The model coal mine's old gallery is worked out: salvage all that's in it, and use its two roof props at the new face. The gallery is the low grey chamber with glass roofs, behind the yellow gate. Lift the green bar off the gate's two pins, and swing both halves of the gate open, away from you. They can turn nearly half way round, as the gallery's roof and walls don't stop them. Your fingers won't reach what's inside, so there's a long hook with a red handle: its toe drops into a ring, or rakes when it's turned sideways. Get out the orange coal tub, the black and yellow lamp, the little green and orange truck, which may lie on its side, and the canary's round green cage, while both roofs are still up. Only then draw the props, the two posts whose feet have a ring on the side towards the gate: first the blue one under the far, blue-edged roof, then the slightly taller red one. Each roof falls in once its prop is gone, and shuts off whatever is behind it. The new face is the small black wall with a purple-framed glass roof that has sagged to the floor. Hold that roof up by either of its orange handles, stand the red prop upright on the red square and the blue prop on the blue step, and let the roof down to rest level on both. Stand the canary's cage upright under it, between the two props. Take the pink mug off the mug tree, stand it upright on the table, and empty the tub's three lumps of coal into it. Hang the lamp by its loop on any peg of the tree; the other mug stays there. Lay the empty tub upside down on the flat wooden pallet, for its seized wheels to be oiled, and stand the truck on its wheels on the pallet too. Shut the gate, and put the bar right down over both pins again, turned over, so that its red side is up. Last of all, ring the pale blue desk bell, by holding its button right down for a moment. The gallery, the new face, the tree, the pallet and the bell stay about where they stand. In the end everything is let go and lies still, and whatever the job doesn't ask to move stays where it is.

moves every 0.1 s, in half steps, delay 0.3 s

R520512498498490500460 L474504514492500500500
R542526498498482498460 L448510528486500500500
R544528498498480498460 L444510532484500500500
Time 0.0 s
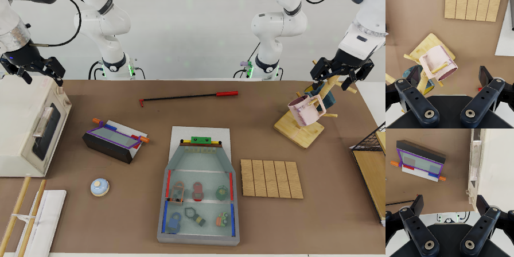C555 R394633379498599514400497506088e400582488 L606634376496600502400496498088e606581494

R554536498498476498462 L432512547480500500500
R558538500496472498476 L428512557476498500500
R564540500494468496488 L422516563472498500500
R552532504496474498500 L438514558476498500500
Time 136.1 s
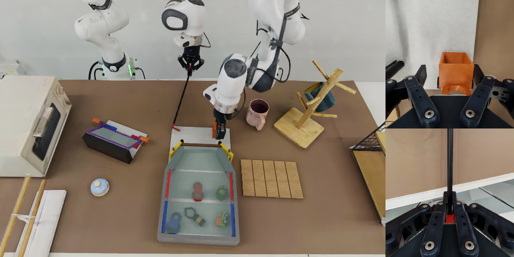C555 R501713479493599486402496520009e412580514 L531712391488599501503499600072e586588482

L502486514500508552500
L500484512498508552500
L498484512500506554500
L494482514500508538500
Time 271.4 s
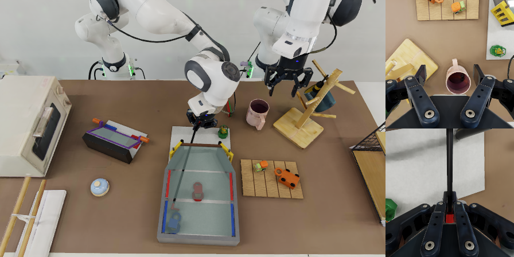C555 R507708393471595507408470524009e441607464 L580655390500598482400501507073e621581515

R494498484500502502492
R494496478
R494496474
R496498470502502502492
R496500468
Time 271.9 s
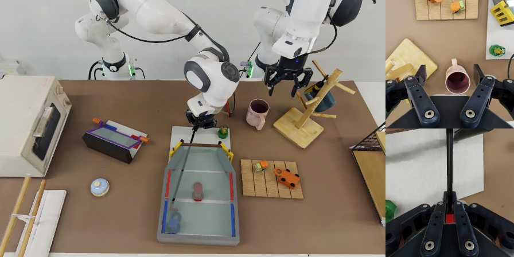C555 R506708392471595507408470525009e441607463 L580655390499598482400500507073e621581515

R498504466502500504492
R500506470
R502508476
R502508480
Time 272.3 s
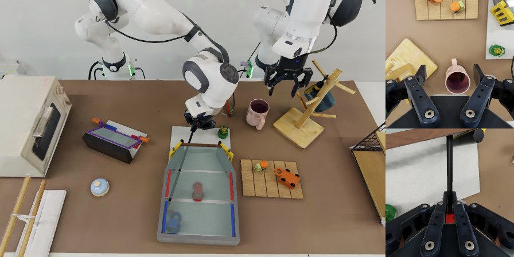C555 R505706390470595508409469526009e441607463 L580655390499598482400500507073e621581515

R502508484
R504510484
R504514486
R508520486
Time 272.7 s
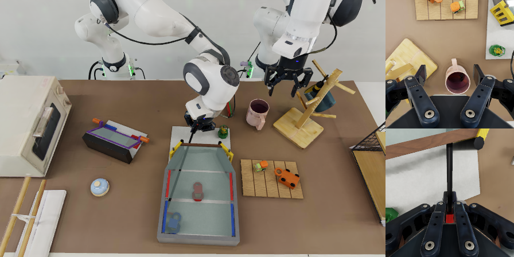C555 R505707388470595509409468527009e441609462 L580655390499598482400500508073e621581515

R510526488
R514528488
R516530488
R516524486
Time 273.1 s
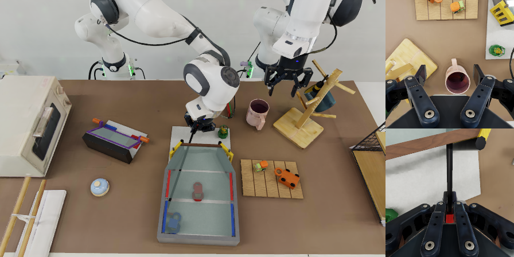C555 R505708388469595510409468526009e442610461 L580655390499598482400500508073e621581515

R516520486
R514520488
R514520492
R512522494
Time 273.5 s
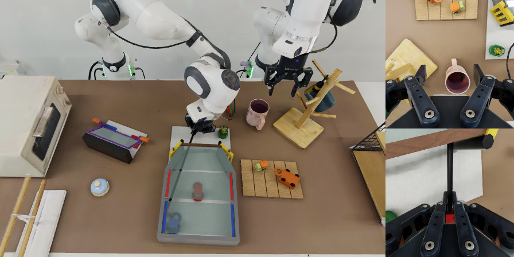C555 R505710389469595510409467526009e442611461 L580655390499598482400500508073e621581515

R512526498
R514524504
R514522510
R514520518
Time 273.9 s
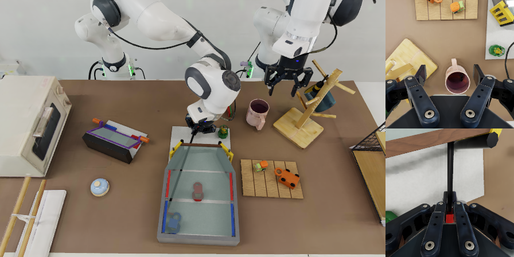C555 R506711389469594510409467526009e443611460 L580655390499598482400500508073e621581515

R514518526496500500492
R512518534
R510514540496502500492
R508510544
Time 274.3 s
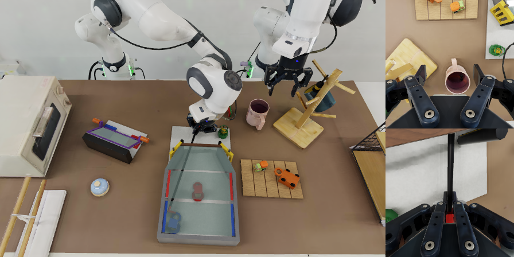C555 R507712391469594510409467525009e444611461 L580655390499598482400500508073e621581515

R504504546496502498492
R504502548496502498492
R504502548
R506502550496504498492
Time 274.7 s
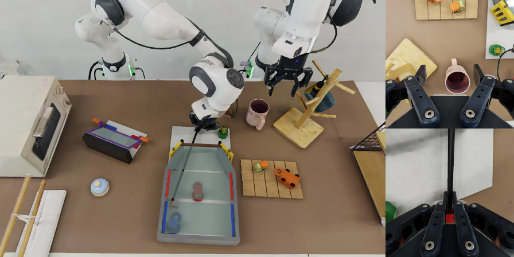C555 R510714397468594511410467527009e444610463 L580655390499598482400500508073e621581515

R508504550
R510504550
R510504550
R506504536
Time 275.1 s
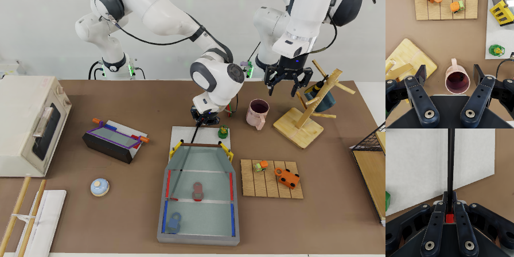C555 R511714404469594511410467528009e444607466 L580655390499598482400500508073e621581515

R504502532496502498492
R504502528
R504504528
R504504522
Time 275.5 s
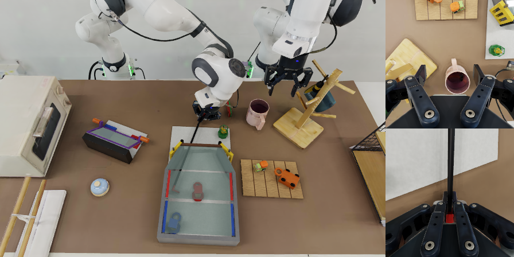C555 R513714410469594511410467529009e444605468 L580655390499598482400500508073e621581515

R504504520
R504502520
R504502520
R506502522
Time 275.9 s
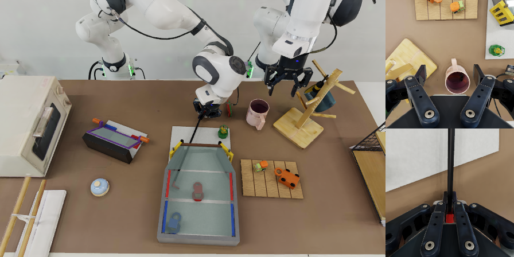C555 R513714413469594512410467530009e444604469 L580655390499598482400500508073e621581515

R506502522
R504502516
R502502510
R500502506
